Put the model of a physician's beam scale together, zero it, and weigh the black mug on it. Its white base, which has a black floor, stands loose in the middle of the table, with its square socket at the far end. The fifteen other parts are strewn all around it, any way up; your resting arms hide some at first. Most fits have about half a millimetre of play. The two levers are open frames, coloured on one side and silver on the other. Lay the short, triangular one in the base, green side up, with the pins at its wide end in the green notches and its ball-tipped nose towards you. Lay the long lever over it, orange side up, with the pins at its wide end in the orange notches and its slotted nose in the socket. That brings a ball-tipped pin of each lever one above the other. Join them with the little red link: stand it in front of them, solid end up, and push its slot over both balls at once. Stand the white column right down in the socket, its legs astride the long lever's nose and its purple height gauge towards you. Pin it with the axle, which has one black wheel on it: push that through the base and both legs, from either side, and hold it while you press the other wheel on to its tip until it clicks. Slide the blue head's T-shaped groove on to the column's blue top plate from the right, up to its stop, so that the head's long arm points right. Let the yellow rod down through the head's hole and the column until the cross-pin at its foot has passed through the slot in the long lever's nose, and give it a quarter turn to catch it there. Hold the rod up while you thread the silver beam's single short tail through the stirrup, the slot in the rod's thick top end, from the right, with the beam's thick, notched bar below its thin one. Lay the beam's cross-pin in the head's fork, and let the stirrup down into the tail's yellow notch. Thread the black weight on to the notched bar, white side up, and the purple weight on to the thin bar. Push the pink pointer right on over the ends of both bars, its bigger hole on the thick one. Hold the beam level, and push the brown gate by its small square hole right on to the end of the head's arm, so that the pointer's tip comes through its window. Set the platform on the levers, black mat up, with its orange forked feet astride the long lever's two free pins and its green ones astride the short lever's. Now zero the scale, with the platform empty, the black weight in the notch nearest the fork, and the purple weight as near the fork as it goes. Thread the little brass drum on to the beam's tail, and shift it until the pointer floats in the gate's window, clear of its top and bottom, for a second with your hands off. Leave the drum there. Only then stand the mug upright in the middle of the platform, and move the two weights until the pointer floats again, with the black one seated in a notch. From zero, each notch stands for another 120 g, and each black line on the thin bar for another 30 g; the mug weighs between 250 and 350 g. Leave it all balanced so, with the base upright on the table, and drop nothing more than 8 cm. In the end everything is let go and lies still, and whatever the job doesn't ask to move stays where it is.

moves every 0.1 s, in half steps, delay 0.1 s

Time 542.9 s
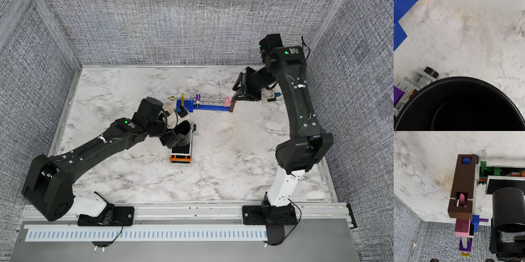C561 R539662380449582524483517403035 L488691365564569533548498412077

L498536497495502503490
L500538496495502503490
L498538497496502505490
L500538496496502505490
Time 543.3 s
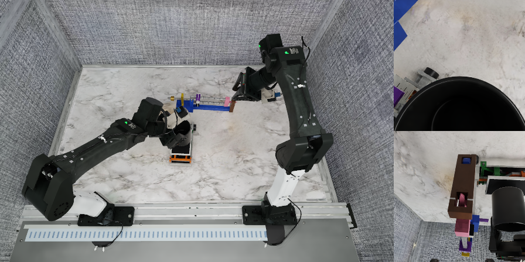C561 R539662380449582524483517403035 L488692365564569533548498412077

L500536496496502505490
L500536496496500505490
L497538495496500505490
L497538495494500506490
